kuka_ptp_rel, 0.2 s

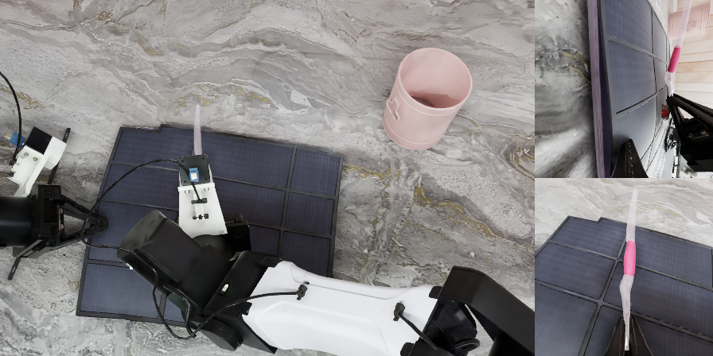R joints 57 110 65 -10 37 37, 325 11 56, 75 5 -66, 11 -99 5, 5. L joints -4 107 48 -8 58 -17, 331 143 36, 16 -86 -49, -9 -51 85, 0. Camera -5 -2 848, 44 -8 -90, -4 -100 7

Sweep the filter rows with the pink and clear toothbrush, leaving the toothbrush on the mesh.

R: PTP_REL {A1 -1.44, A2 -3.38, A3 -4.88, A4 2.17, A5 -0.63, A6 -1.22}
R: GRIP(0.0)
